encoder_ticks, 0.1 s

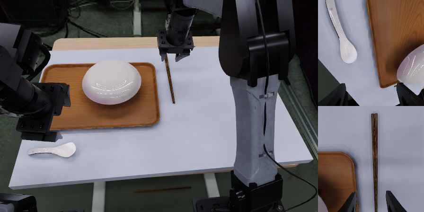R joints 13 126 106 -59 -2 13, 458 -120 80, 17 8 -98, 0 -100 -8, 44. L joints -10 64 46 -56 8 -89, 215 168 120, 25 -18 -95, 94 -18 28, 77. Camera -84 -5 564, 59 -10 -80, -10 -99 5
2192,3479,3252,1375,2025,2201,44,1935,2775,2573,1410,2141,1033,77

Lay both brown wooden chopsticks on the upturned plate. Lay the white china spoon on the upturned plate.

2202,3496,3270,1363,2072,2202,43,1898,2807,2561,1381,2084,926,76
